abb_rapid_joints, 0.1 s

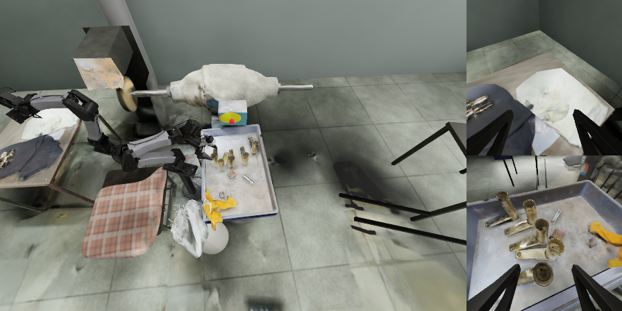R joints -41 34 26 -38 38 32, 81 -453 145, 0 -81 -58, -100 -1 2, 81. L joints 105 65 62 -29 25 14, -22 606 282, 22 84 -50, 97 -24 2, 92. Camera -431 -720 1027, 51 14 -85, 27 -96 0
T_ROB_R: MoveAbsJ [-41.5,33.7,26.1,-38.4,38.0,32.0], vmax, fine, tool0;
T_ROB_R: g_MoveTo 81.1;
T_ROB_L: MoveAbsJ [104.5,65.3,61.9,-29.5,25.3,14.2], vmax, fine, tool0;
T_ROB_L: g_MoveTo 92.0;

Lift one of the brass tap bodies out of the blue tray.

T_ROB_R: MoveAbsJ [-44.3,29.9,17.8,-28.2,31.6,25.4], vmax, fine, tool0;
T_ROB_R: g_MoveTo 79.7;
T_ROB_L: MoveAbsJ [109.3,62.3,59.1,-28.1,21.4,11.5], vmax, fine, tool0;
